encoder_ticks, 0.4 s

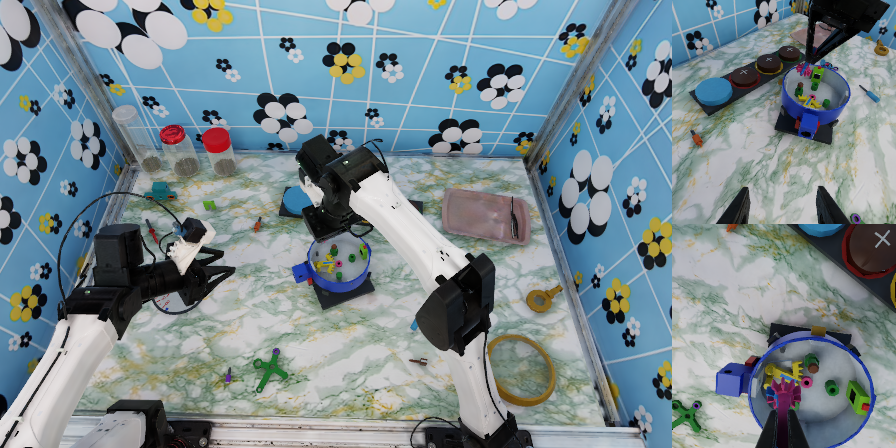R joints 39 125 131 -81 -2 8, 366 -3 181, 17 19 -97, 51 -86 -8, 6. L joints 0 58 41 -23 47 26, 277 184 202, 52 -72 -45, -78 -62 8, 42. Camera -93 -31 884, 56 1 -83, 2 -100 1
2492,3469,3537,1129,2022,2144,6,2053,2704,2517,1781,2577,2349,42

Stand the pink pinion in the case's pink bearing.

2476,3546,3573,1017,2045,2194,0,2018,2667,2464,1873,2664,2371,43
